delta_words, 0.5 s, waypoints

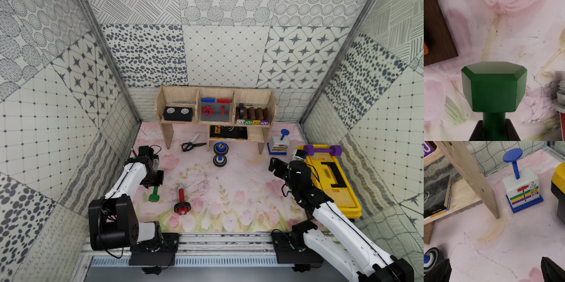R 331 691 418, 2 48 88, 90 37 -23, 91. L -263 799 369, 0 99 16, 100 -1 2, 20. Camera 881, 1 78 62, 100 -1 0

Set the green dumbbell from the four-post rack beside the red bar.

R right 0 L left 1 down 35 away 2 tipnear 1 cw 1 tipleft 1 close 20
